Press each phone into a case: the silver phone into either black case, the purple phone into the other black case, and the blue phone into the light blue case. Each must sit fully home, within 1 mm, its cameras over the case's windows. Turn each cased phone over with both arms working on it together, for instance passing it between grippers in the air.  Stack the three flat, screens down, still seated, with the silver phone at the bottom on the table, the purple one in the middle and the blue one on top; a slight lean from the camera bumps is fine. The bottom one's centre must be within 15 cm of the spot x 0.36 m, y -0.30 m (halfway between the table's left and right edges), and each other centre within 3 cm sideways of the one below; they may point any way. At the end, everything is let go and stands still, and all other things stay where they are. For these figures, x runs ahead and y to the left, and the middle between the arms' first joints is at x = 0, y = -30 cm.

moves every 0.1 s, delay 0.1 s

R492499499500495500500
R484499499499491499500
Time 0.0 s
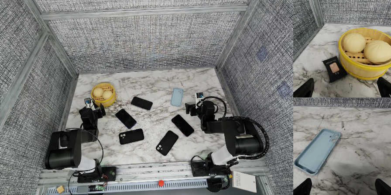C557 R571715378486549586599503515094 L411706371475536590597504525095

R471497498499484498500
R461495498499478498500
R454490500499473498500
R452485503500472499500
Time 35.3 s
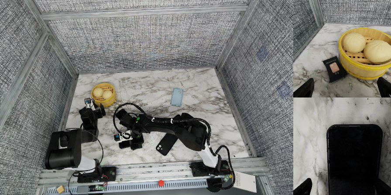C557 R474726321472596491478502597094 L411706371475536590597504525095

R495488502501500504500
R493491498500499504500
R493494497500499503500
R494497497
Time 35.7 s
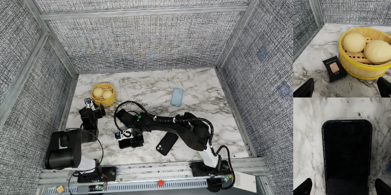C557 R474723322471595493479500598094 L411706371475536590597504525095

R494499498
R495499499
R495498499
R496499499
R496499499
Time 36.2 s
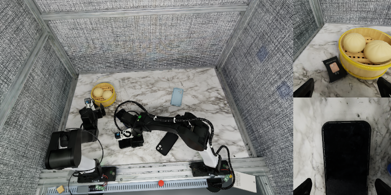C557 R474723322470595493479500598094 L411706371475536590597504525095

R497499499
R498499499
hold
hold
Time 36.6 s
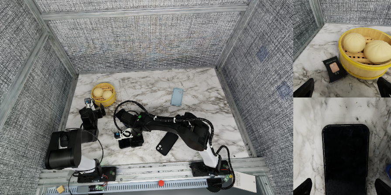C557 R473723322469595493479500598094 L411706371475536590597504525095

hold
R502506501
R503510502500499500500
R504512503
R507516503
R510519502499498497500
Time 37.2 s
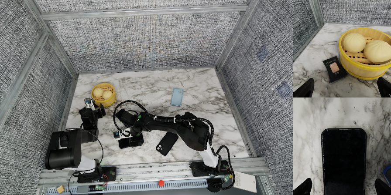C557 R471722322466594494478499598094 L411706371475536590597504525095

R511522500499498496500
R511523501499498496500
R512525500498499496500
R512524500498499496500
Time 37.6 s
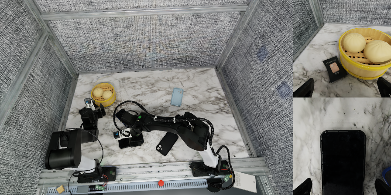C557 R471723323465593494477498597094 L411706371475536590597504525095

R512523500498499495500
R512522500498499495500
R512521500498500495500
R512521500498500495500
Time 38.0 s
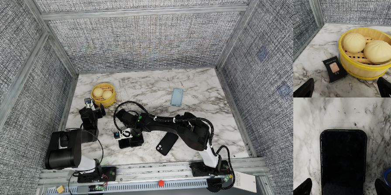C557 R471723323464593494477498597094 L411706371475536590597504525095

R512522500498500495500
R511520499498500495500
R508515499498500496500
R504507499
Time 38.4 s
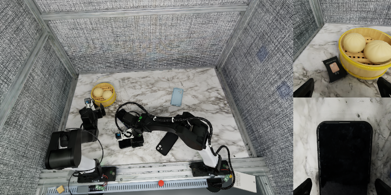C557 R474728323468595492477500597094 L411706371475536590597504525095

hold
hold
hold
R500499500500500500467
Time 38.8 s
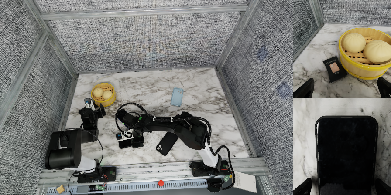C557 R474729323469595492477501597094 L411706371475536590597504525095

R500499500500500500467
R500499500500500500482
R500499500500500500487
R500499500500500500487
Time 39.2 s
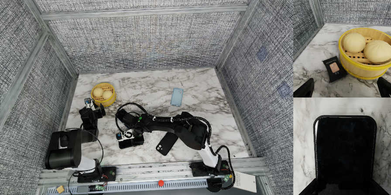C557 R474729323469595492477501597074 L411706371475536590597504525095

R500499500500500500487
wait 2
R501485500
R501471500
R502465501494505504490
R501459504489509508490
R499454508485513514490 L507498498499502496500
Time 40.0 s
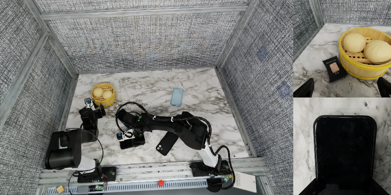C557 R477728322472595487479507598074 L411706371475536590597504525095

R497450509484515517490 L514497496497505492500
R497450508483515519490 L525494493495508485500
R499454504482514519490 L535493492493512480500
R501459503480514519490 L542494491491514477500
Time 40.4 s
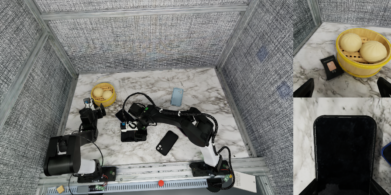C557 R480719327459589478495522597074 L415703370482538591598495521095

R500461505481514519490 L544497490489515475500
R499460506481514520490 L546500487488516474500
R498458507482513521490 L546501486487516473500
R498456508482513522490 L547499486487516473500
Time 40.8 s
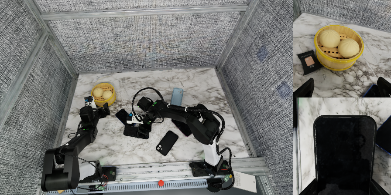C557 R484716330447579469509542591074 L427701368504545589596474509095

R498455509482513523490 L547495486488516473500
R499456509482513523490 L547493486489517474500
R499455509483513522490 L547491485489517474500
R499455509483513522490 L547489486490517473500
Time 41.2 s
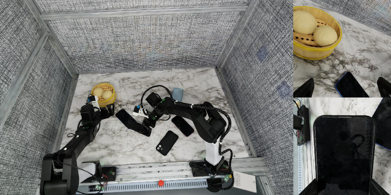C557 R488712335432565466519560578074 L439700365527549583587451500095

R499454510484513523490 L547487486490517473500
R500453511484512523490 L547485485491516473500
R501453513484512523490 L547485486491516473500
R502452514485512523490 L547485486491517473500
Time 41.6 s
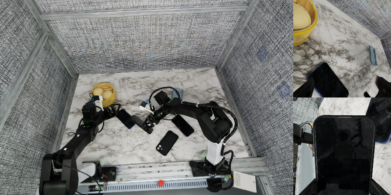C557 R491708338420550468524576560074 L451697362550545574572431494095

R503452513486512523490 L545483487491517473500
R503451513486511523490 L545480488493516473500
R503449514487511524490 L545478488494516473500
R504448516488511524490 L545478488494516473500
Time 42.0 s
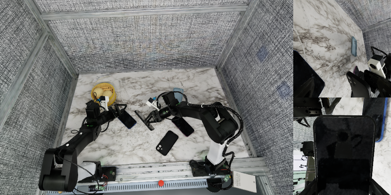C557 R495704342409534476524590536074 L464695359569536563552415492095

R505447516490511523490 L543480486493517473500
R505446516492510522490 L540482485493516475500
R504447515496508520490 L534484484494514477500
R503452512498506518490 L529484486496512480500
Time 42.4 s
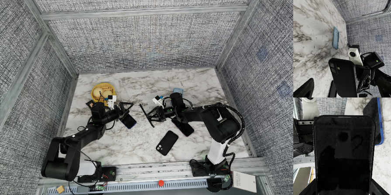C557 R498698347403518486516598514074 L476691358583521552529404493095

R501461507502503514490 L519487489498509486500
R501469505502503512490 L515488490499508488500
R502475505502503510490 L513490490499507490500
R503478505502504509490 L514494490498508491500
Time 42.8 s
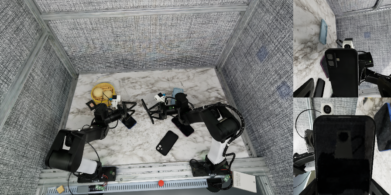C557 R499692349401508490507600506074 L481688357588511547516401493095

R503479506503504508490 L514496490498507492500
R503479506504504508490 L512496491498507493500
R503480507504505507490 L511495490498506493500
R503482508504506507490 L511496491498506493500
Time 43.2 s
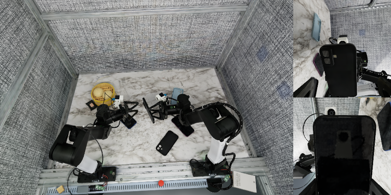C557 R500691350400504492504600501074 L484687356590505543508400495095

R502483507505505506490 L509498491498505495500
R501484507507505506490 L506500492499505497500
R500485506508504505490 L503500493500504498500
R500486506508504505490 L502502494500503499500
